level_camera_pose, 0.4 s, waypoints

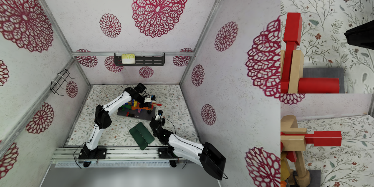R 149 721 383, 18 20 96, 98 1 -18, 0. L 81 700 436, 69 71 -14, -19 0 -98, 0. Camera 887, 0 77 64, 100 0 0
R537680346518520596598501482000 L520675359569571486481500402000

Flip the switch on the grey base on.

R537680346518520596598501481000 L508664358571570491489499401000
